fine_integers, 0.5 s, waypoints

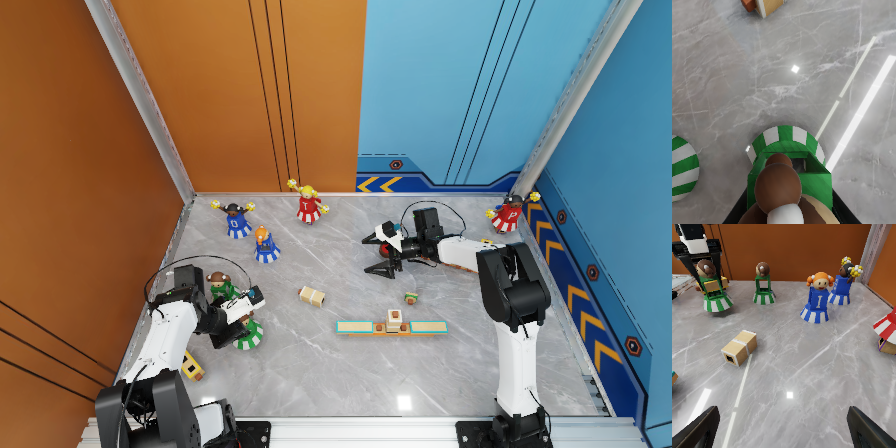R 424 -25 98, -2 97 -26, 100 2 1, 93. L 229 292 75, 26 -38 -89, -86 -51 -3, 40. Camera -122 63 883, 64 0 -77, 0 -100 0
42444,-2540,9778,-13788,-14180,-10670,9284,22908,29162,7467,24860,-14290,6232,4013

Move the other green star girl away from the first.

42451,-2550,9802,-13798,-14178,-10671,9302,22019,27903,6861,24240,-14026,6213,0
